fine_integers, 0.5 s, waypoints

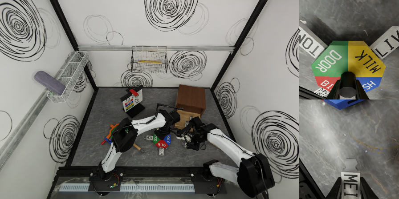R 161 -212 62, 1 21 -98, 92 -38 -7, 27. L 220 -40 68, -1 0 -100, 64 -77 0, 26. Camera -137 52 894, 64 -1 -77, 0 -100 1
16117,-21192,6158,-24725,-16362,-1870,2695,22024,-3957,6813,29568,10604,-105,2592

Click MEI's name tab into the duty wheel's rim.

14436,-15488,3082,-20325,-21134,-2926,1967,22041,-3802,7009,29564,10650,-28,1930
